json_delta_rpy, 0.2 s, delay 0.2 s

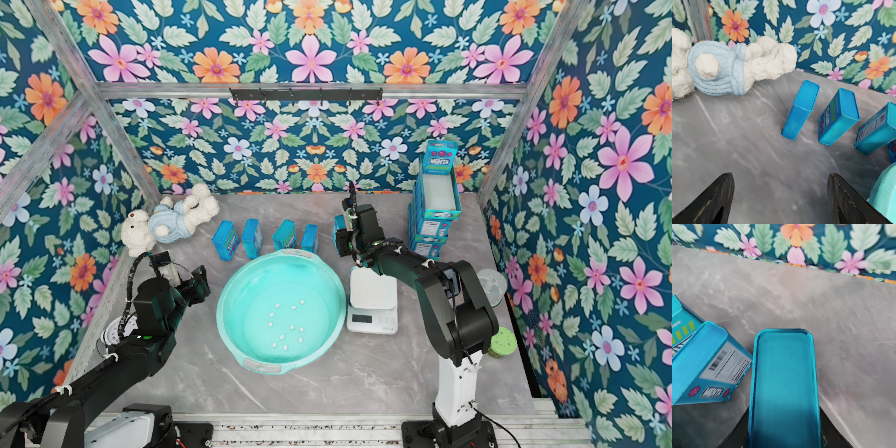R 485 -93 114, 70 32 -64, 35 -93 -9, 33. L 346 299 146, 93 4 -36, 12 -97 20, 67. Camera -112 -61 905, 63 -1 -78, -1 -100 0

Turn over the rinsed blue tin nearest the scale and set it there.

{"right": {"position": {"x": -4.8, "y": -0.7, "z": 17.0}, "rotation": {"roll": 4.8, "pitch": 0.7, "yaw": -0.8}, "grip": 0.24}, "left": {"position": {"x": -6.2, "y": -13.9, "z": 5.5}, "rotation": {"roll": -4.1, "pitch": 0.9, "yaw": -2.1}, "grip": 0.71}}
